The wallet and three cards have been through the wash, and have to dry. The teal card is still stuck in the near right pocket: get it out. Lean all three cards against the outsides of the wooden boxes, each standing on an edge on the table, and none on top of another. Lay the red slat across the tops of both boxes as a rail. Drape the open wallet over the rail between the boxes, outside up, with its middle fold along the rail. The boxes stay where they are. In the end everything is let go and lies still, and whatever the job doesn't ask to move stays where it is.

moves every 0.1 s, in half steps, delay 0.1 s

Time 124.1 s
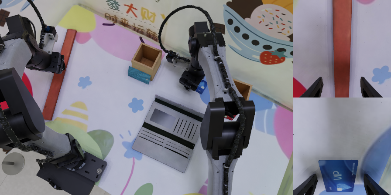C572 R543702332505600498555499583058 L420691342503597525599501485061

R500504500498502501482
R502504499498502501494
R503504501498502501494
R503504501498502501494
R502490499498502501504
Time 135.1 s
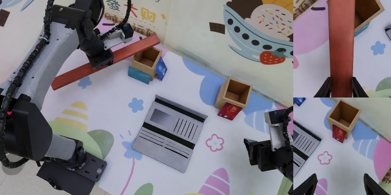C572 R577662274492582556599499516076 L474667336522597514542503409035

R501498502 L582494486493524498490
R501498502 L577492490495522498490
R501498502 L581492489495524498490
L581492489495524498490
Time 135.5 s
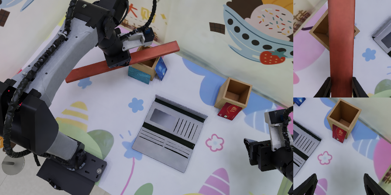C572 R577662274492582556599499516076 L488665335524597510527503404035

L576494488495524498490
L580496487495526498490
L583496484494528500490
L579496485494528500490
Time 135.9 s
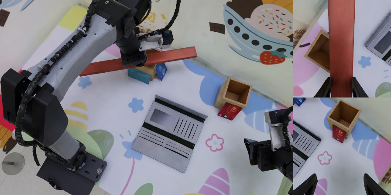C572 R577662274492582556599499516076 L499664334525597507515503401035

L581498484496532499490
L579500483494534500490
L574502483494532500490
L580504481494538500490
